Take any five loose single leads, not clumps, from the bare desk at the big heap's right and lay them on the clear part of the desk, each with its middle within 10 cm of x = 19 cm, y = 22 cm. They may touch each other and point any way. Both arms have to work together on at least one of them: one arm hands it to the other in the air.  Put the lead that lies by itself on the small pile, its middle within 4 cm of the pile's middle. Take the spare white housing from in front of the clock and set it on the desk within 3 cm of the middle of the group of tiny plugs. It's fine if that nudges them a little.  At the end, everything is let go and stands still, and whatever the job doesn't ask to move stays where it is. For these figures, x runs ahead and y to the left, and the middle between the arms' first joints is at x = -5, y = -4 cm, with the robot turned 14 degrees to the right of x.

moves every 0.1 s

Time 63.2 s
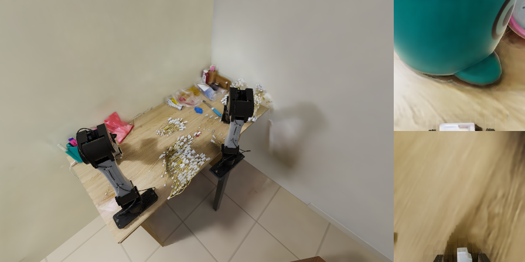C549 R555710450514589543595501467027 L362708379430565529539500592038

R500502497
R500502498
R500502498
R500502498
R500502498
R500502498
R500502498499501500478 L501501499500500500479
R500501498499500500478 L501501499500500500479
R500501498499501499493 L501501499500500500490
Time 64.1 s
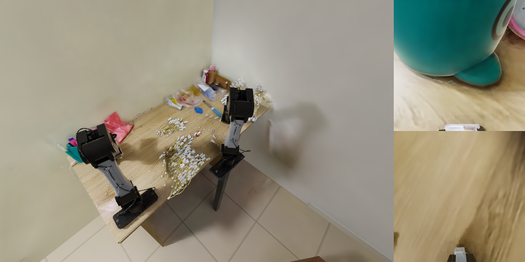C549 R555710450514589543595501468009 L361708379430565529539500592024

R500501498 L501501499500500500494
R501501498 L501501499499500500494
R501501498 L501501499499500499494
R501501498 L501501499499500499504
R501501498
R502501498
R502501499
R502501499
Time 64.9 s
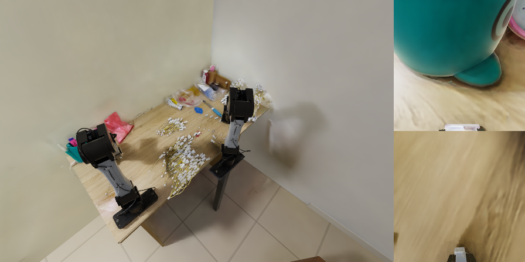C549 R555710450514589543595501467009 L361708379430565529539501592024

R502501498
R501501498
R501501499
hold
hold
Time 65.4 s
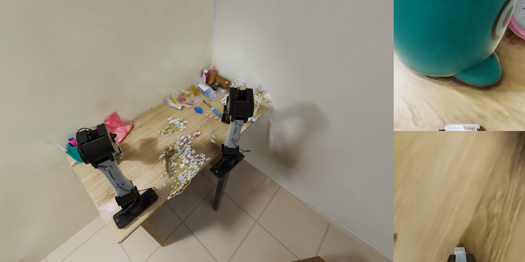C549 R555710450515589543594500467009 L361708379430565529539501592024

hold
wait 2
L501485502503500502500
L501469505506500504500
L521460508507498504500
L539454510507495503500
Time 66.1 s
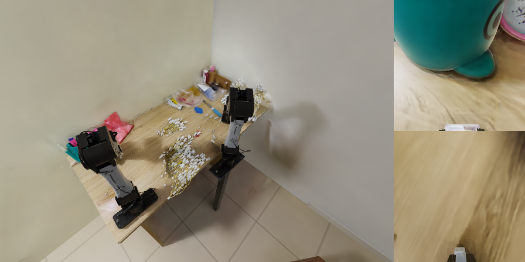C549 R555710450515589543594500467009 L367703378432568529541502591024

L560463514508492503500
L566468517511487504500
L559473518513484505500
L549475517515482506500
L530480511513483506500
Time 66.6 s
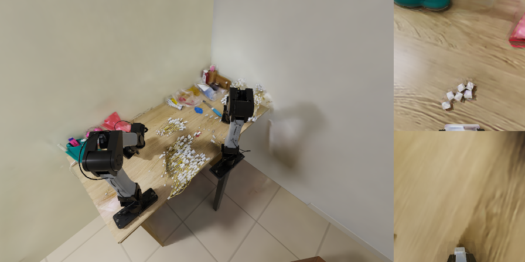C549 R555710450515589543594500467009 L394698380432570522538507592024

L520487505509486506500
L507488505509489505500
L502489510510493505500
L498489511509495505500
L498490510507497504500
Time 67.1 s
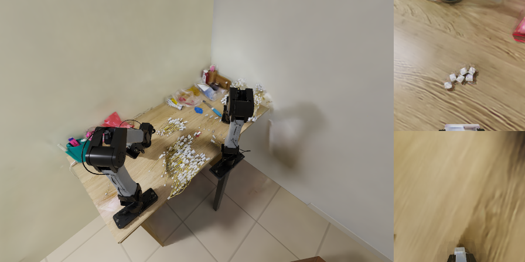C549 R555710450515589543594500467009 L400697379429568517527505596024

L498490510506498504500
L498490510505499504500
L499492508504500504500
L499496505502500502500
L500498503
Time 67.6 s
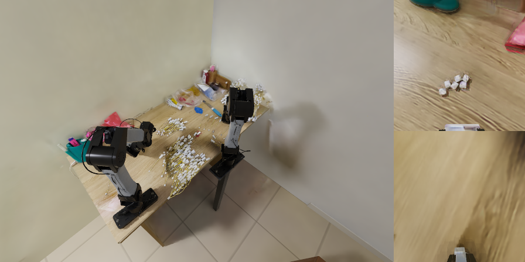C549 R555710450515589543594500467009 L400695381426565518526502597024

L500499502
hold
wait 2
L494509499498500500500
L487517498496500500500
L484525497495501500500
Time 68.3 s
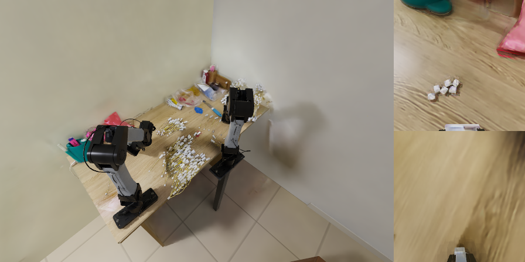C549 R555710450515589543594500466009 L398696384426564521525497597024

L481529493493501500500
L485531490491502500500
L488530489491502499500
L492525490493502499500
L495521491495502498500
